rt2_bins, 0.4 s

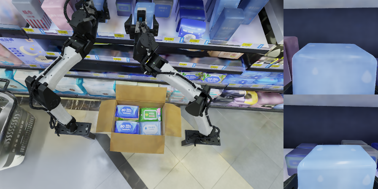R 416 6 494, 98 1 18, 1 -100 3, 93. L 503 228 495, 98 0 18, 0 -100 -1, 93. Camera -149 -21 966, 39 1 -92, 7 -100 2

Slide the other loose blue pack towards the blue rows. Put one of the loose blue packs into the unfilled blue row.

0 127 128 129 129 129 129 47 128 128 129 127 128 128 48
